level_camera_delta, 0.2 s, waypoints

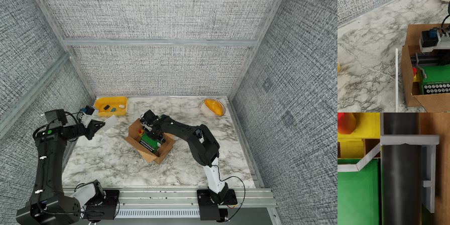R -90 793 466, -22 93 30, 59 -12 80, 25. L -327 585 402, 57 50 65, 75 0 -66, 2. Camera 873, 0 78 63, 100 0 0

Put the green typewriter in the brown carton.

R500506500498501497487 L501500500500500501498
